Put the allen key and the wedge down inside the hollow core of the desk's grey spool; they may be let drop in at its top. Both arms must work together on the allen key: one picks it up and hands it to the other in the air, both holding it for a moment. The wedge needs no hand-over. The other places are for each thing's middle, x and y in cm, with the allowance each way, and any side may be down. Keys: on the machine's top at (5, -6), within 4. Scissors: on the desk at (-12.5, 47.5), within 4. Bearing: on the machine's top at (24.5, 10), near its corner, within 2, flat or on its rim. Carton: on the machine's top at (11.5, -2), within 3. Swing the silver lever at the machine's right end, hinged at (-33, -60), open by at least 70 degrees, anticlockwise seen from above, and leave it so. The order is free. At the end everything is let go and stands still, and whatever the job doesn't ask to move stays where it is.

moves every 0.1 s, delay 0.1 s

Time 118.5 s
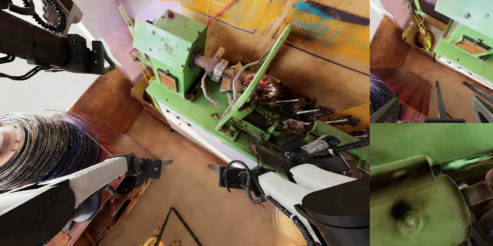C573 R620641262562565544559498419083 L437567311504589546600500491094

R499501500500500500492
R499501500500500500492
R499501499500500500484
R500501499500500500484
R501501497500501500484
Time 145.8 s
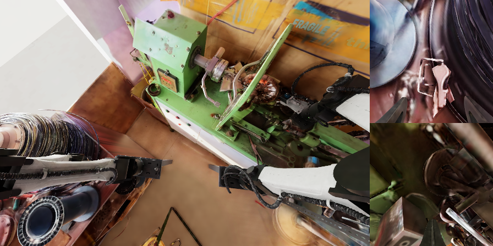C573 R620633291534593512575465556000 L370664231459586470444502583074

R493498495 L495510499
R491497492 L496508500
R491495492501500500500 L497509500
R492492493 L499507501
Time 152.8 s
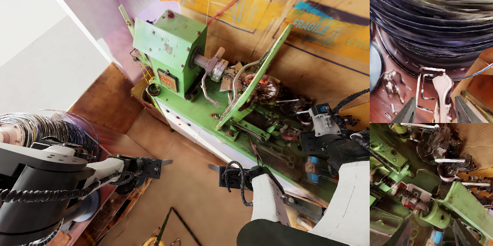C573 R609614268537581545591459499061 L376645253449586498502504600050

R485520487518514517511 L526496533500530493500
R486520488518514517506 L525494533500530493500
R487521492519514517500 L523491534500530494500
R489521495520514517500 L520488535501530495500
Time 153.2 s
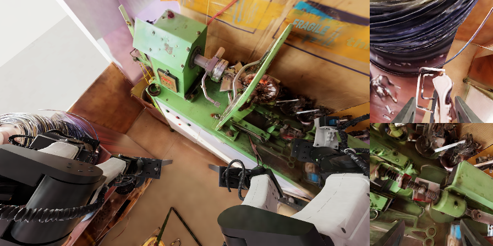C573 R606618263534578552594475477072 L382643262455589510530505595050

R492521499520513517500 L519485535501530496500
R497519502521513515500 L519484535502530497500
R501518505521511512500 L521484535502531497500
R503520506522509510500 L522485534502530496500
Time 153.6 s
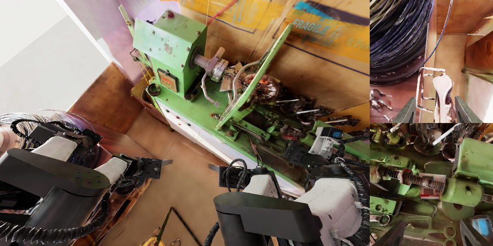C573 R604624261531573561591495460072 L386639272460589521555504584050

R503517506519505506500 L523484534502530496500
R504513506516502502500 L523483534502531496500
R504509507514500498500 L524483533502531497500
R504508506513499497500 L525483532502531496500
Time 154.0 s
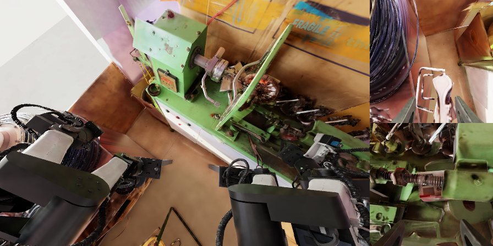C573 R604629262529567568589507455072 L389635280468590530573504568050

R502511505512499497500 L527484532502531496500
R502511504512499496500 L528485531501531495500
R502511504512498495500 L529486530501531495500
R502509503512498494500 L530486529501531495500
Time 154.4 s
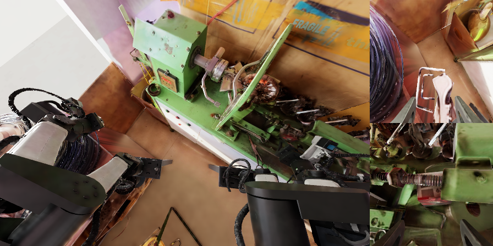C573 R604633263530559575589512456072 L394629291478589539591504542050

R502505503509498494500 L531486528501531495500
R501501503506498494500 L532485528501531495500
R500499503504498495500 L531486526501529495500
R498501502503499497500 L529488521501526495500
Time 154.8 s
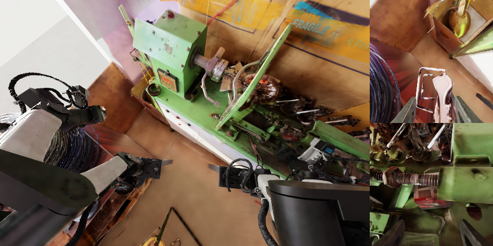C573 R606634263532554578589511456072 L399625299488589543598504519050

R495503501503499499500 L527490517501523494500
R494504501 L523494510501517494500
R494504501 L521495508501514494500
R494505501 L520495507501513494500
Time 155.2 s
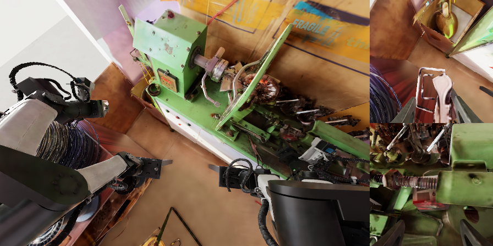C573 R606633263532553578590509457072 L403622304497589545600503501050

R494505501 L520494509501513495500
R494505501 L519493509501512495500
R493505501 L519493508501512495500
R493505501 L518494508501512494500
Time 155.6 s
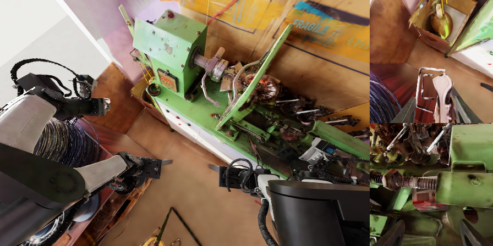C573 R607633263533553578590509457072 L405621307500589545600504492050

R493505501 L518495507501511494500
R493505501 L517496505501509494500
R493505501 L517497502501507494500
R493505501 L515497501501506494500
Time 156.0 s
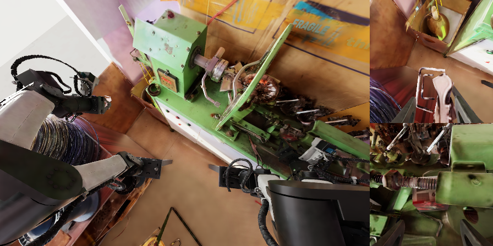C573 R606633263533553579590509457072 L406620308503589545599503486050

R495504500 L514497501501505494500
R498502500 L514497501501505495500
L513497501501504495500
L513497501501504495500
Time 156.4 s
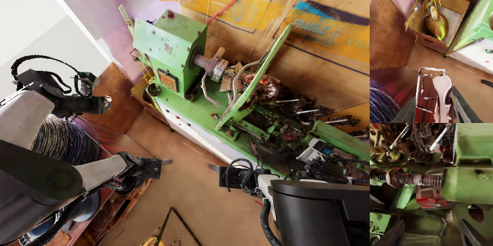C573 R605634264532552580590511457072 L406620308504589544599503485050

L513497501501504495500
R499502499 L513497501501504495500
R499502499 L513497501501504495500
L511497501501504495500
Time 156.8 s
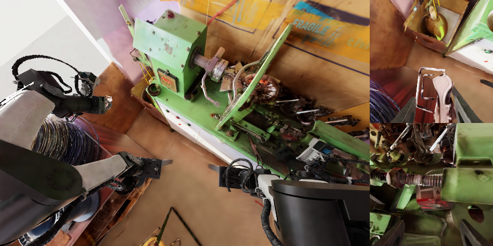C573 R605634264532551580590511457072 L408620308506589544599502484050

L507497501501503497500
L504498501
L503499500
L502500500
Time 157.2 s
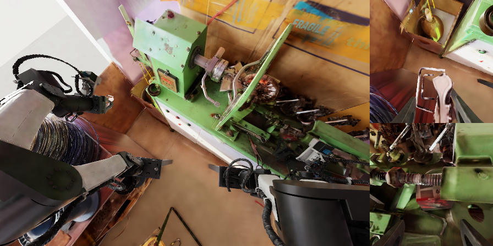C573 R605634263532551580590511457072 L409619309509589545598500482050

hold
hold
hold
hold
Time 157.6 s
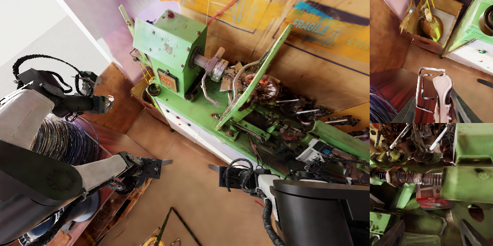C573 R605634263532551580590511457072 L409619309509589545598500482050

R502502504
R504505507
R506507510
R509506511499502500500
R512505510499504499500
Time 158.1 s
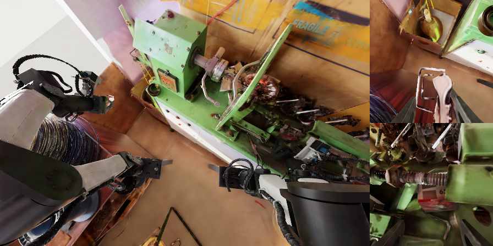C573 R604636266529551581591512459072 L409619309509589545598499481050

R515505508498505498500
R515506507498506498500
R516505506498506498500
R514503504498506497500
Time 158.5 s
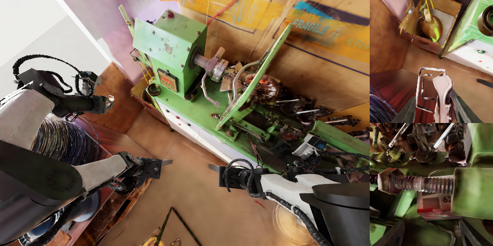C573 R605639269529551581590513460072 L409619309509589545598499481050

R514502503498505497500
R513502504498505497500
R511502503498504498500
R511502504498504498500
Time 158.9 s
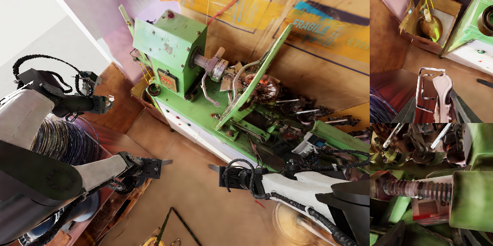C573 R607640271530550581590513458072 L409619309509589545598499481050

R511503504498504498500
R509503503498504499500
R509501501498504498500
R509499500498504498500
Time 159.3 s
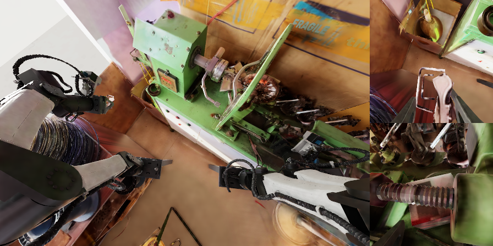C573 R608641272531550581590512458072 L409619309509589545598499481050

R507500500498504499500
R506501500497503499500
R506501500497503499500
R506501499498503499500
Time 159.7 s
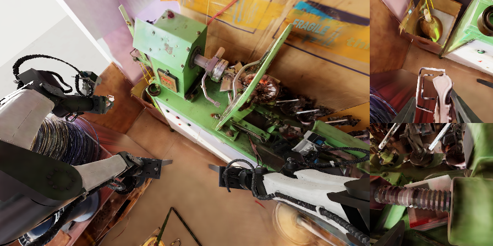C573 R608640272532550581590512457072 L409619309509589545598499481050

R506501499498503499500
R506501499498503499500
R506501499498503499500
R506501499498503499500
R506501499498503500500
R505501500498503500500
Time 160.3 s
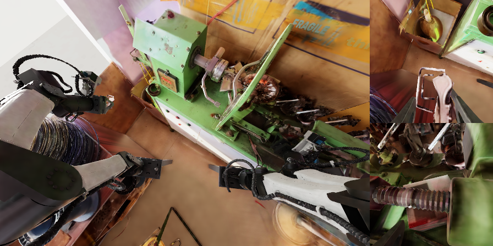C573 R609640272533550580589511457072 L409619309509589545598499481050

R504500500
R504500500
R504499500
R503499500
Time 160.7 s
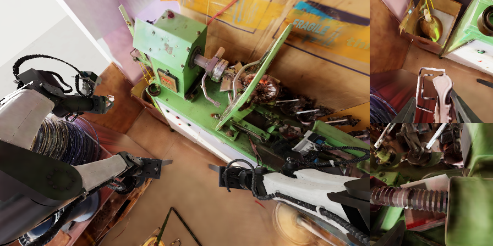C573 R609641272533551579589511456072 L409619309509589545598499481050

R503499500
R503499500
R503499500
R503499500
R503499500
R503499500
R503499500
R503499500
R503499500
R503499500
R503499500
R503499499500501499505
R504499498500501499505
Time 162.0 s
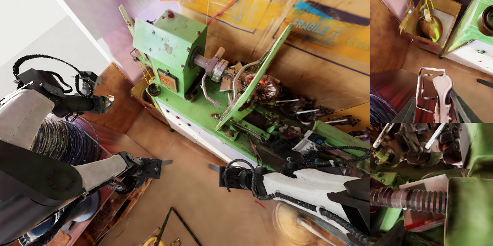C573 R609641272533552579589511455073 L409619309509589545598499481050

R504499498500500499506
R505499498
R505500500502498496500
R505500502504496494500
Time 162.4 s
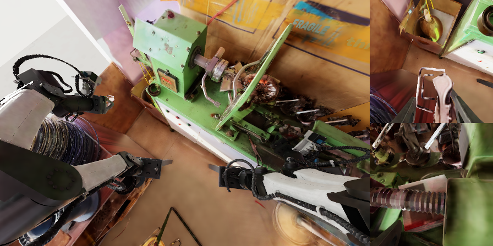C573 R609641272534551579589510455079 L409619309509589545598499481050

R505500503505495492500
R503500504505495492500
R501500504504496494500
R499499505503497497500
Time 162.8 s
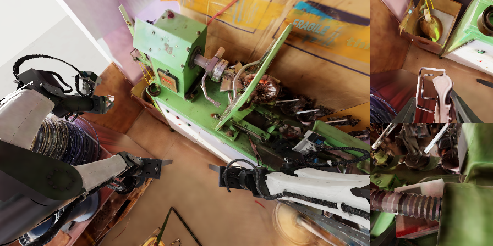C573 R612641273535546581591506458079 L409619309509589545598499481050

R497499503502497499500
R497499502
R496500502
R496500502
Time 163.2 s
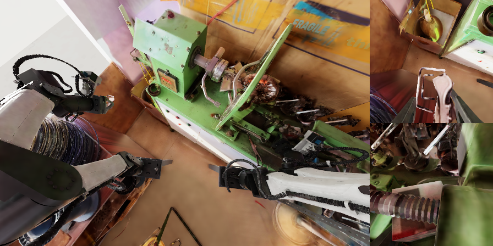C573 R612641273536545582591504458079 L410619309509589545598499481050

R496500502
R496500502
R496500502
R496500501
R496500501
R496500502
R496500502
R496499502
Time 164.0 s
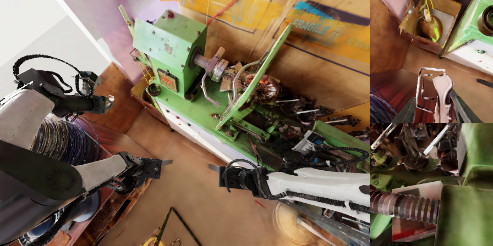C573 R612641273536545582591504458079 L410619309509589545598499481050

R496499502
R496499502
R496499501
R496499502
R496499502
R496499501
R496499501
R496499502
R496499502
R496499502
R496499502
R496499502
R496499502
R496499502
R496499502
R496499501
R496499501
R497499501
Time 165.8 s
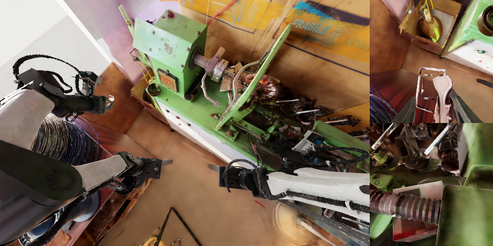C573 R612641273535545582591504459079 L410619309509589545598499481050

R497500501
R498500500
R498500500
R498500500501499500495
R498500500501499500495
R498500500501499500492
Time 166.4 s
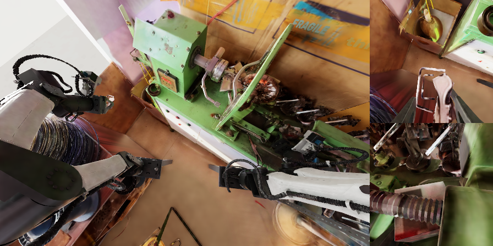C573 R612641273535544583591505459076 L410619309509589545598499481050

R498500500501499500492
R498500500501499500492
R498500500501499500492
R498499500501499500492
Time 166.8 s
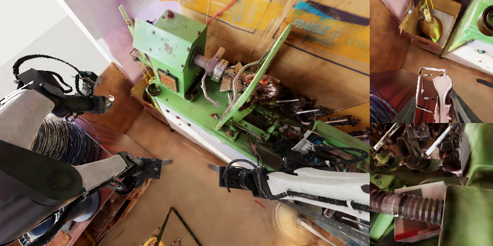C573 R612641273535544583591505459064 L410619309509589545598499481050

R498499500500500500492
R499500499500500500492
R499500499500500500492
R499500499500500500492
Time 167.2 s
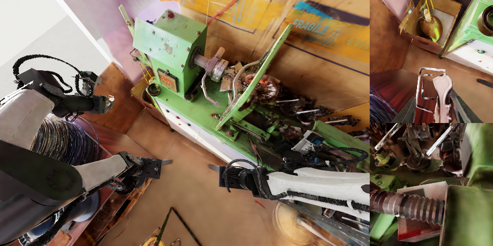C573 R612641274534544583591505460057 L410619309509589545598499481050

R499500499500500500495
R499500499500500500495
R499500499500500500506
hold
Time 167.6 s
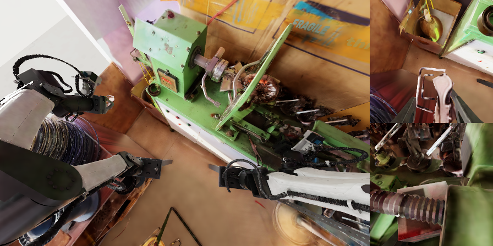C573 R612641274534544583591505460056 L410619309509589545598499481050

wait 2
R496501499500500501500
R493503497500500503500
R491505495500499504500
R489506494499500505500
R489506493499500505500
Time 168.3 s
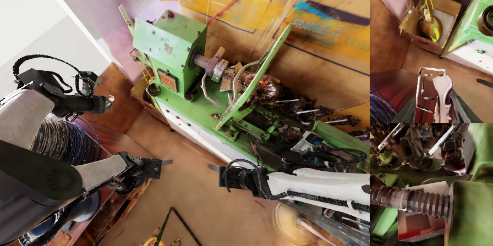C573 R610641273534543584592505460056 L410619309509589545598499481050

R489506492499500504500
R489505491499500504500
R489505491499500504500
R488505491499500504500
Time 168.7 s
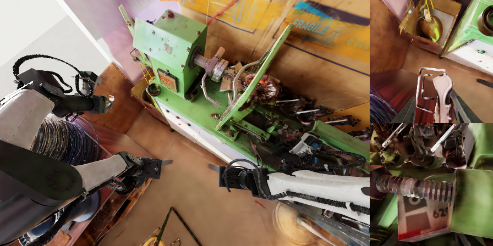C573 R608641271534543583592505460056 L410619309509589545598499481050

R489504491499499504500
R489504491499499504500
R488504491499499504500
R488503492499498503500
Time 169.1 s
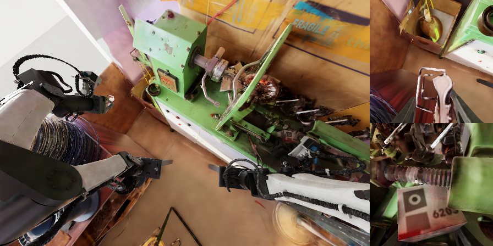C573 R607641268534544583591505459056 L410619309509589545598499481050

R487502492499498503500
R488502493499498503500
R488501493499497502500
R487500493497498503500
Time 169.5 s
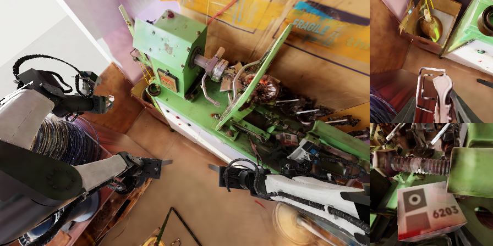C573 R605641265535545582591504459056 L410619309509589545598499481050

R487499492494499504500
R487497491489501507500
R487498488484503510500
R487497487480506514500
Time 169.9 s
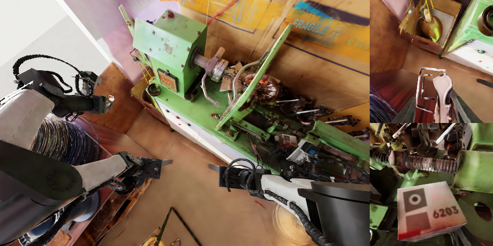C573 R603638263536550579591500459056 L410619309509589545598499481050

R485498486478507518500
R481497486476509521500
R479497483475511523500
R483500485481510519500
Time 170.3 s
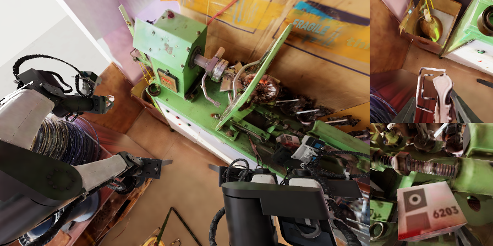C573 R600634261533568566590499456056 L410619309509589545598499481050

R488503485487509514500
R492506488491507510500
R497500492494505505500
R502496496496503502500
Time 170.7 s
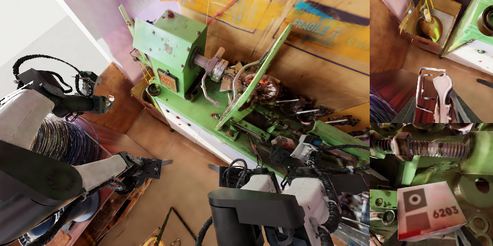C573 R596636259528577558587505452056 L410619309509589545598499481050

R504494497497503500500
R505493498
R506492498
R506492498
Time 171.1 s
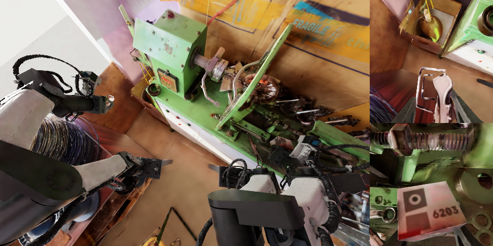C573 R596637258527578556587506450056 L410619309509589545598499481050

R506492498
R506492498
R506492498
R505492499
R503495499
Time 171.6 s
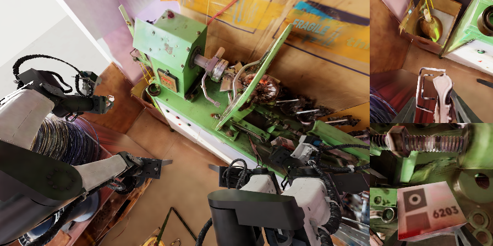C573 R597636258528579555586505450056 L410619309509589545598499481050

R501498500
hold
hold
hold
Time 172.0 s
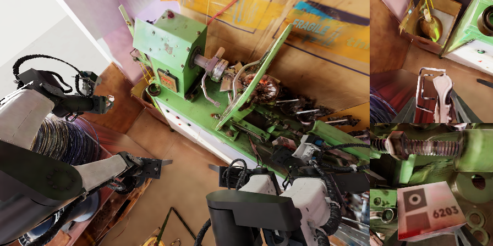C573 R597635258529579555586504449056 L410619309509589545598499481050

hold
R496485499493501504500
R492470498487502508500
R480461499481502508500
R467465495478503510500
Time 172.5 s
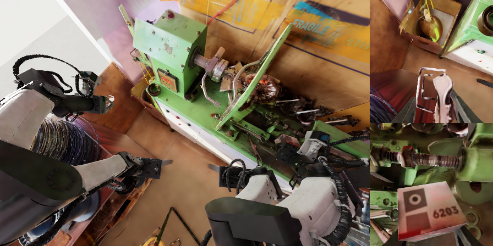C573 R597624261527583549588501452056 L410619309509589545598499481050

R453480489479502510500
R452489483480502508500
R455493482482501504500
R470496483486503502500
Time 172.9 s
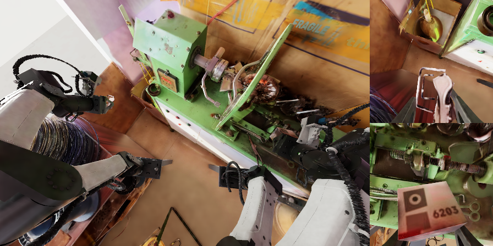C573 R581616263518591538592498462056 L410619309509589545598499481050

R474494484490501500500
R473491485493498498500
R470489488495494497500
R469487488497491497500
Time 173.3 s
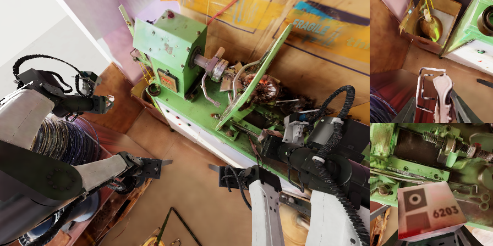C573 R569612261513593535596496474056 L410619309509589545598499481050

R471488485497492498500
R480492487498495498500
R480492487499495498500
R478492488501493498500
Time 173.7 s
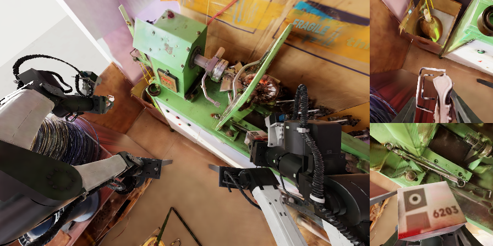C573 R558608259506593536600497491056 L410619309509589545598499481050

R483493491501495498500
R484493494502498499500
R483493496503500498500
R482494498503497498500
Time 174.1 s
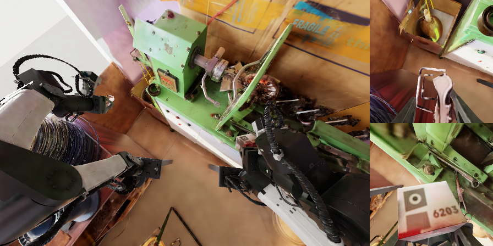C573 R548606255497593538600499509056 L410619309509589545598499481050

R479495503505503497500
R478497508507508496500
R468496510509506495500
R466498518513512496500
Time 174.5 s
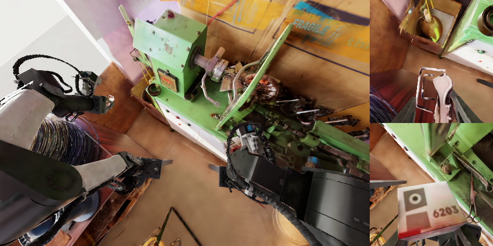C573 R538605253494593537598498520056 L410619309509589545598499481050

R463499525517517497500
R463500527519518499500
R463501531521519499500
R463502534522519500500
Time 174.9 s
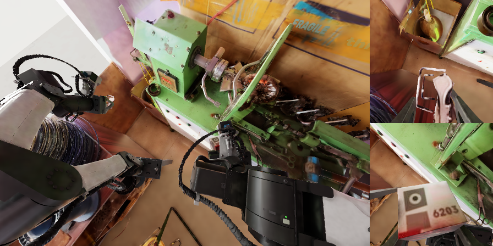C573 R526606256505590544599490509056 L410619309509589545598499481050

R471501531521517500500
R473503533521516499500
R474505536522516498500
R479504534520514497500
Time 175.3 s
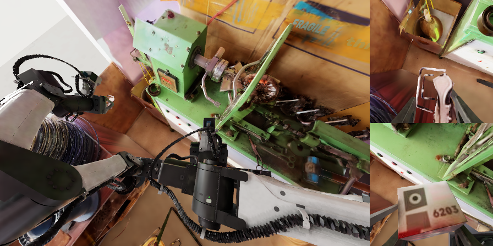C573 R514610264516582555599488490056 L410619309509589545598499481050

R480507537520514497500
R482507540521514497500
R484508541520514496500
R485510542520513495500
